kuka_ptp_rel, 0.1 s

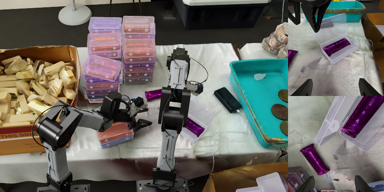R joints -13 107 95 -69 1 92, 377 -292 153, 15 -6 -99, -95 26 -16, 62. L joints -38 102 45 30 41 19, 279 -158 130, 13 -93 -34, -99 -14 -1, 71. Camera -433 -86 1138, 63 -5 -77, -7 -100 1

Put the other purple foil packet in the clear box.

R: PTP_REL {A1 1.06, A2 2.92, A3 3.31, A4 -0.47, A5 0.01, A6 -1.71}
L: GRIP(69.9)
